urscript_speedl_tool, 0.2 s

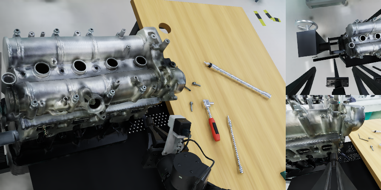R 289 634 331, -22 32 92, 97 6 22, 14. L -124 433 247, -9 90 43, 97 -2 24, 92. Camera 740, 32 78 53, 93 -38 0

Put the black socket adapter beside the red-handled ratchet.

speedl(in_tool([0.001, 0.148, 0.031, -0.16, -0.18, 0.09]), a=5) # right
rq_move(255) # right
speedl(in_tool([0.000, 0.000, 0.000, 0.00, 0.00, 0.00]), a=5) # left
rq_move(0) # left
